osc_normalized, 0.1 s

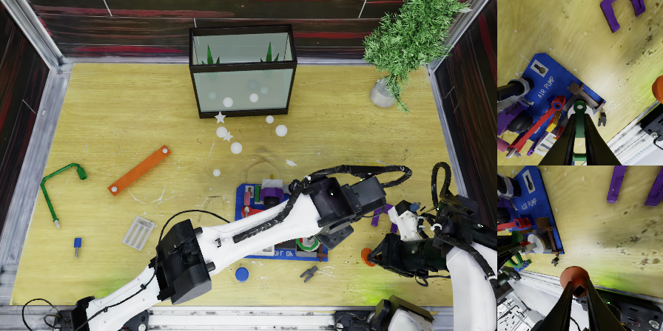R 136 -289 89, 10 41 -91, -20 -88 -42, 20. L 205 -179 91, 12 -16 -98, -80 -60 0, 11. Camera 4 -5 857, 42 -1 -91, 0 -100 1

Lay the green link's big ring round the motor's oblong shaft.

[0.000, 0.000, 0.000, 0.000, 0.000, 0.000, 0.67, -0.004, 0.003, -0.028, 0.000, 0.000, 0.000, 0.91]
